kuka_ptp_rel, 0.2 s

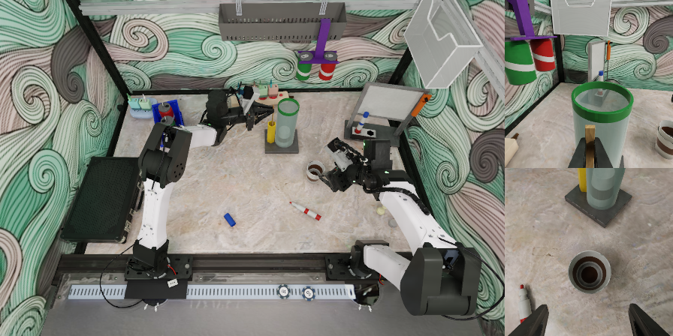R joints 0 61 36 -29 -27 -31, 273 -229 125, 53 45 -71, 64 -77 -1, 73. L joints -22 131 85 46 57 1, 477 -43 185, 19 -98 0, -98 -19 0, 7. Camera -157 2 876, 51 2 -86, 0 -100 -2

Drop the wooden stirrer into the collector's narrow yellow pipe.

R: PTP_REL {A1 0.00, A2 0.00, A3 0.00, A4 0.12, A5 0.00, A6 0.00}
R: GRIP(73.5)
L: PTP_REL {A1 -0.08, A2 0.23, A3 -0.48, A4 0.44, A5 -0.37, A6 -0.09}
L: GRIP(0.0)
